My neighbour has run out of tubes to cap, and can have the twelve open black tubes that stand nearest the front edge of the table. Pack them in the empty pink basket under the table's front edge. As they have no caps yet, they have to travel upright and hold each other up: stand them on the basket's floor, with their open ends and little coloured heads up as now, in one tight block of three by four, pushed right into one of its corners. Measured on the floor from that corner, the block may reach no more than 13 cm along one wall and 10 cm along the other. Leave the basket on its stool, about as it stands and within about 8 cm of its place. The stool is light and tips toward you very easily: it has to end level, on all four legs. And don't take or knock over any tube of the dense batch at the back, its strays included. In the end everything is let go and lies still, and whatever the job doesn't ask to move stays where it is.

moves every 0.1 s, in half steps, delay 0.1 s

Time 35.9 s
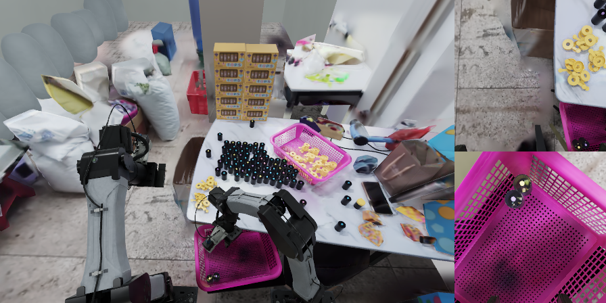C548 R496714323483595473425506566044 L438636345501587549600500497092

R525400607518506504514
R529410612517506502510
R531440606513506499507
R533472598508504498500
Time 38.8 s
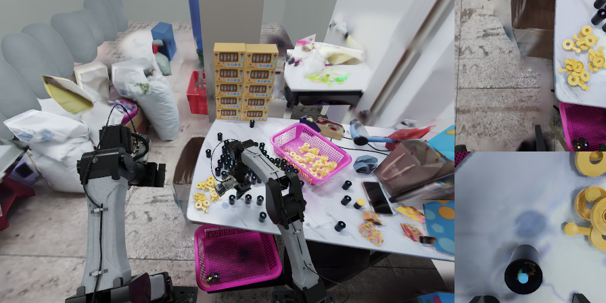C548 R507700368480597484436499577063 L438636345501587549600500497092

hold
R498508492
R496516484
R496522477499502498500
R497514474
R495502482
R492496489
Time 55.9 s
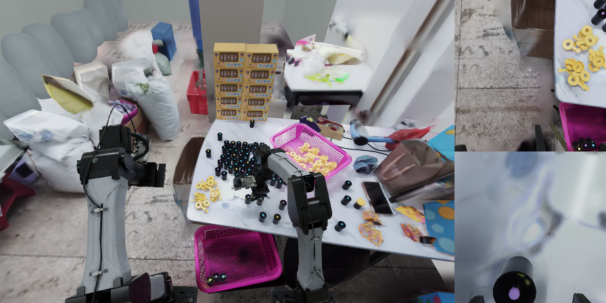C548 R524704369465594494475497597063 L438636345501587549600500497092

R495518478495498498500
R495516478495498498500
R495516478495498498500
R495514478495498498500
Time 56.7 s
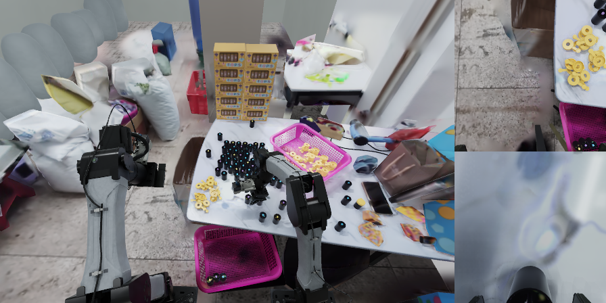C548 R524707366466594491474500597063 L438636345501587549600500497092

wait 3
R500498500500500500460
R500498500500500500460
R500498500500500500476
R500498500500500500491
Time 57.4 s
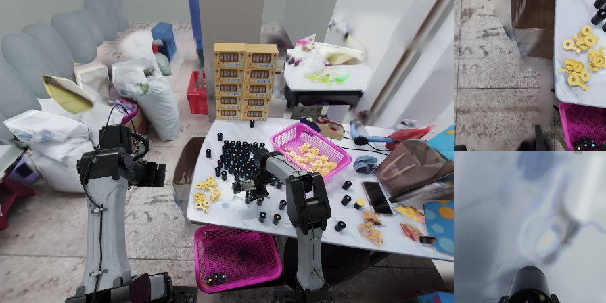C548 R524707366466594491474500597027 L438636345501587549600500497092

R500498500500500500492
R500498500500500500492
R500478500
R500458500
R487448480503494501490
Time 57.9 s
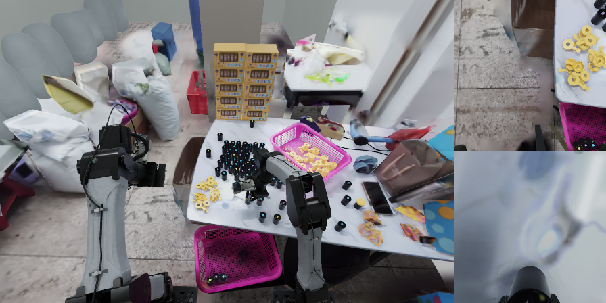C548 R524707365466594489474502597027 L438636345501587549600500497092

R471442468510490501490
R461440450510486501490
R461452433507486501490
R463466429504486500490
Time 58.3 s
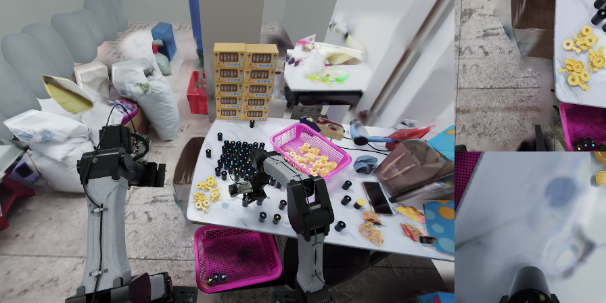C548 R519700358467594488468501595027 L438636345501587549600500497092

R465476428503488501490
R463482432503488501490
R461488433504488500490
R461492433504490500490
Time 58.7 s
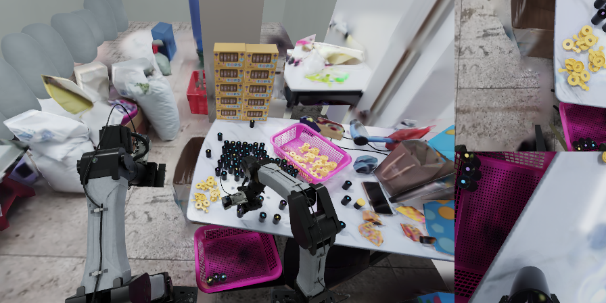C548 R513698345468594484460502592027 L438636345501587549600500497092

R461502433503490501490
R461512437503490501490
R462518439503490501490
R463528441503490501490
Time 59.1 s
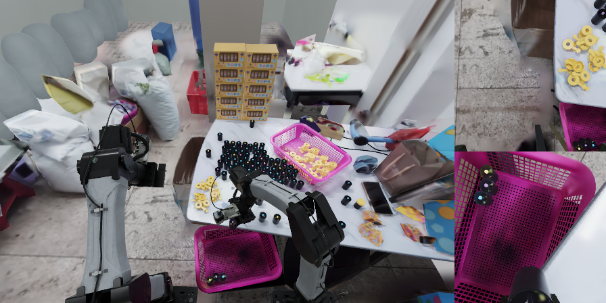C548 R505701333469594482452501588027 L438636345501587549600500497092

R465534444503490501490
R467536448502490499490
R469544451502490499490
R469552456502490499490
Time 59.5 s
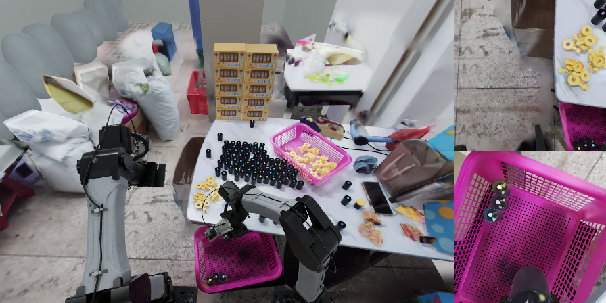C548 R498708323470594481445499584027 L438636345501587549600500497092

R474560457498490496490
R478574460497490495490
R481584460496490493490
R482584459496488493490
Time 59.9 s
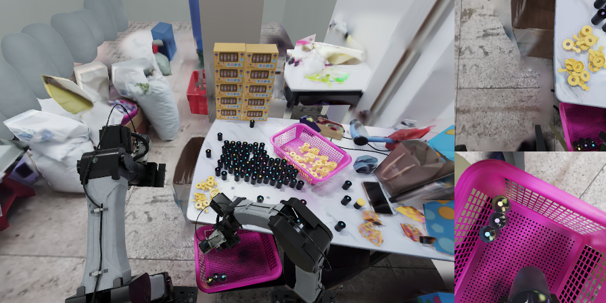C548 R492716317469593481439496579027 L438636345501587549600500497092

R485582465496488493490
R489576472496490493490
R494566476496492493490
R497556479499494494490
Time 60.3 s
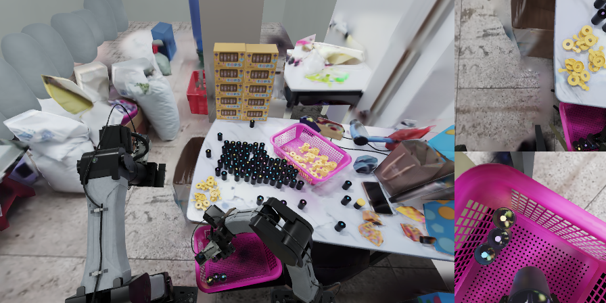C548 R488728311472593478433497575027 L438636345501587549600500497092

R498546483499494494490
R501542486499496494490
R502538492500496496490
R502532495
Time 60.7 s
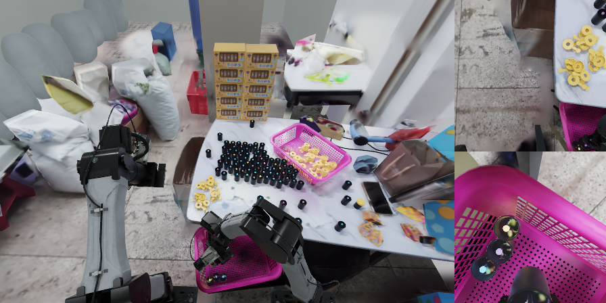C548 R486734309473593477431498572027 L438636345501587549600500497092

R503530494
R504530491499496494490
R504532491499496494490
R503530494
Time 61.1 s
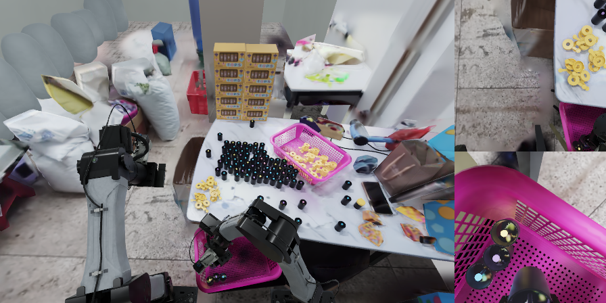C548 R485737308473593476430498571027 L438636345501587549600500497092

R502522499
R503516501
R504514503
R504514503
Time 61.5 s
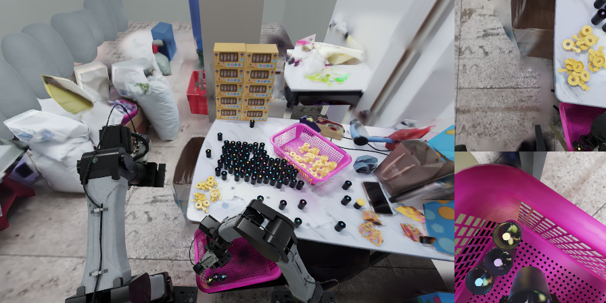C548 R485738307474593475429499571027 L438636345501587549600500497092

R503510501
R499504503
R497500504
hold
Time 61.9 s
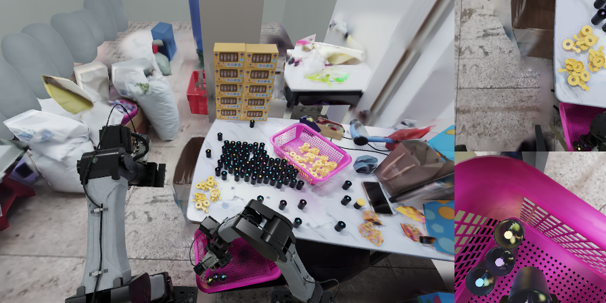C548 R486740307476594476429500571027 L438636345501587549600500497092

hold
R496498502
R496498502
R496498502
R496498502
R496498502
R496498502
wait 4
R495522496
R491544491500496500490
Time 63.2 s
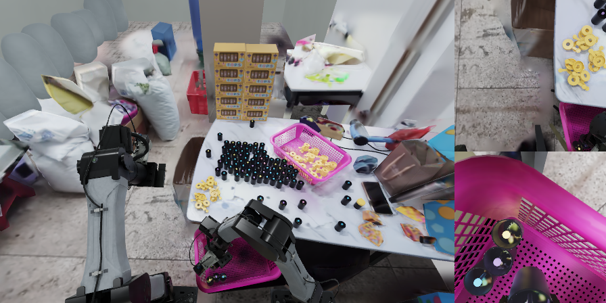C548 R485740307475594476429499571027 L438636345501587549600500497092

R496540489
R501538490
R499532498
R500532500
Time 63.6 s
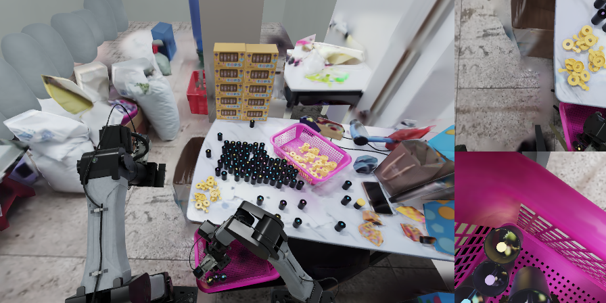C548 R484747306476594476428499569027 L438636345501587549600500497092

R503530494
R499524494
R497518495
R493510492
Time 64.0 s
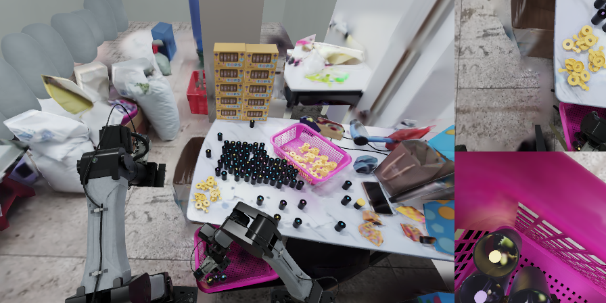C548 R484752305476594475427499569027 L438636345501587549600500497092

R491504491
R487502489
R493502492
R493504492
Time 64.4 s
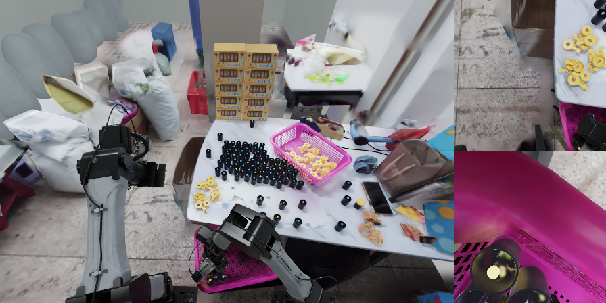C548 R482752304476594475427499568027 L438636345501587549600500497092

R492504493
R494502494
hold
hold
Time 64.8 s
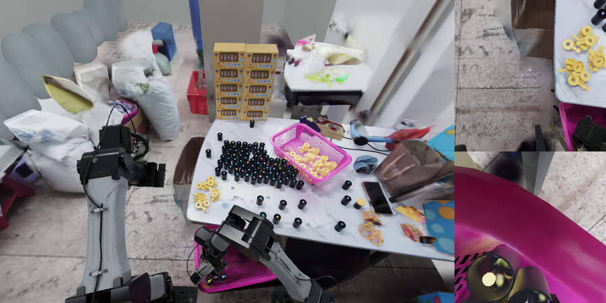C548 R481753303476594475427499568027 L438636345501587549600500497092

hold
R500502500497504499514
R502502499499504498509
R502502499
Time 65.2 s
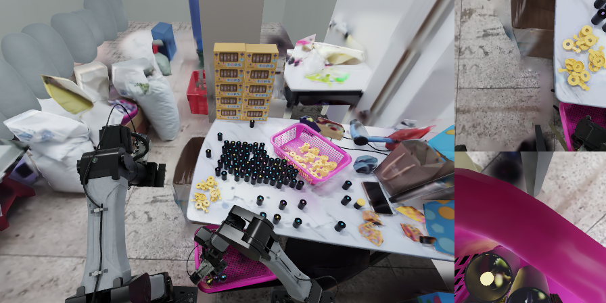C548 R481753303476594475428499569034 L438636345501587549600500497092

R502500499
hold
hold
hold
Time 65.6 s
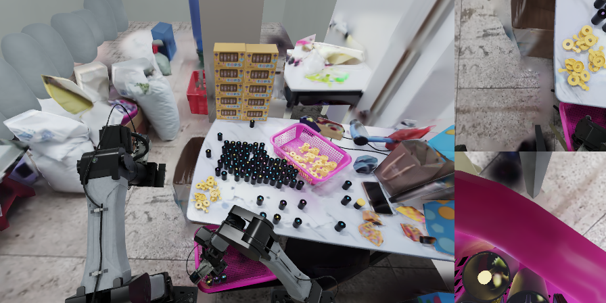C548 R481753303476594476428500570036 L438636345501587549600500497092

R509500509
R517498518
R522496524
R523494529
R518486520
R511476512
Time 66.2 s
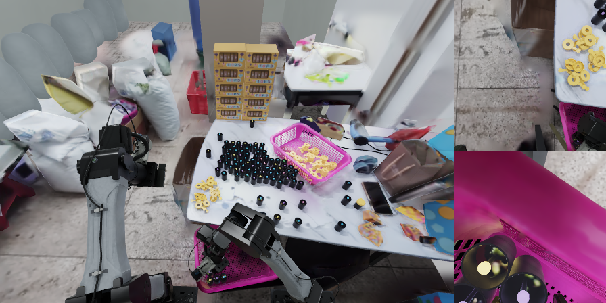C548 R483753306476594476430500571036 L438636345501587549600500497092

R520434521502504504500
R533392535505512504500
R542360552507518505500
R545356557510520506500
